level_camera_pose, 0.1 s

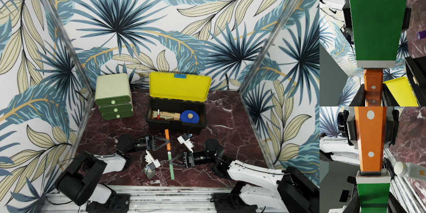R 64 707 238, -99 12 -10, 7 93 36, 38. L 37 675 319, 99 -10 10, 6 93 35, 22. Camera 904, 1 79 61, 100 -1 0
R516677309401512490507593536038 L509669330599490510506593535022

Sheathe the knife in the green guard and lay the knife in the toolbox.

R516673314400508498507592539000 L510670326600491502508593535000
